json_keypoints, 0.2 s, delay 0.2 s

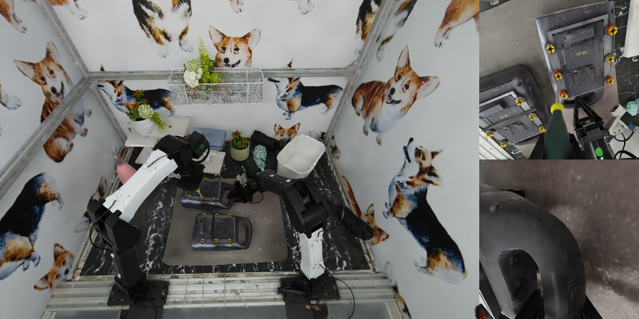R 355 -25 40, 4 66 -75, -8 -74 -66, 32. L 310 100 218, 14 -6 -99, 92 -36 15, 19. Camera -127 -58 880, 65 -1 -76, -2 -100 -1
{"right": {"points": [350.3, -104.6, 129.2, 357.3, -5.7, 56.8, 352.9, -44.3, 22.3]}, "left": {"points": [293.3, 106.8, 336.5, 328.4, 93.1, 220.9, 292.3, 107.2, 214.9]}}

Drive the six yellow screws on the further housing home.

{"right": {"points": [350.3, -104.7, 129.1, 355.9, -17.6, 46.1, 354.3, -32.5, 32.8]}, "left": {"points": [301.8, 102.3, 324.9, 325.2, 94.5, 207.0, 306.7, 101.5, 204.5]}}
